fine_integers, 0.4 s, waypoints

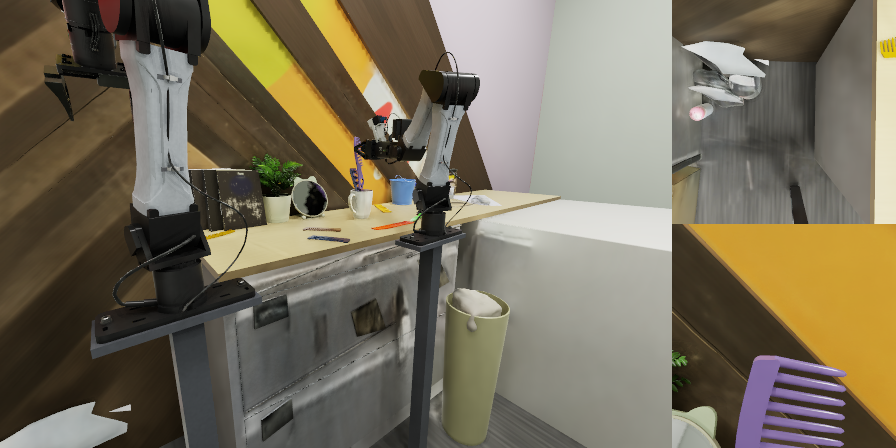R 378 -389 259, 99 14 6, 14 -99 4, 40. L 274 356 308, 44 -1 -90, 0 -100 1, 91. Camera -448 375 230, 77 -60 -22, -62 -79 -1
37812,-38905,25935,-20967,-1882,-22261,3966,27359,35649,30818,30530,3,7145,9076

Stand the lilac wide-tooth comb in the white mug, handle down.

37026,-38693,17643,-21435,-1637,-21400,0,27358,35647,30821,30530,2,7145,9184
